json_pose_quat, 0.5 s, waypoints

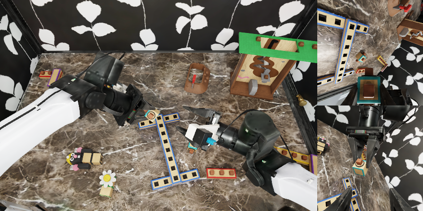R 268 -59 214, 48 87 -11, 72 -32 62, 56. L 307 42 184, 17 -67 -73, 51 -57 64, 31. Camera 1 5 712, 53 1 -85, 0 -100 -1
{"right": {"position": [0.268, -0.059, 0.214], "rotation": [0.131, -0.478, -0.569, -0.656], "gripper": 0.056}, "left": {"position": [0.307, 0.042, 0.184], "rotation": [0.369, 0.886, 0.278, -0.023], "gripper": 0.031}}

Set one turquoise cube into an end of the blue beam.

{"right": {"position": [0.273, -0.056, 0.228], "rotation": [0.124, -0.469, -0.562, -0.670], "gripper": 0.055}, "left": {"position": [0.303, 0.020, 0.220], "rotation": [0.448, 0.826, 0.314, -0.137], "gripper": 0.000}}
